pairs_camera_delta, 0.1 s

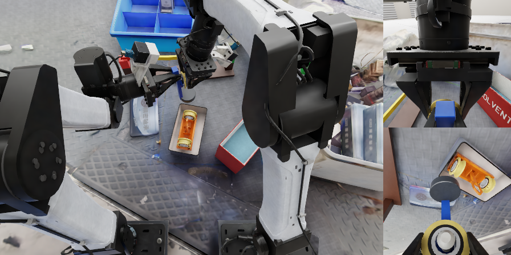R -11 -132 550, -27 45 85, 36 87 -34, 46. L -41 -132 512, 91 -32 25, 39 86 -33, 16. Camera 659, 0 -39 -92

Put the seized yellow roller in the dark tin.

R: position x=+18 y=-7 z=+3 rotation rx=+0.1 ry=+1.5 rz=+2.0 grip=-15 | L: position x=+0 y=+1 z=+3 rotation rx=-0.9 ry=-0.4 rz=-0.7 grip=-16
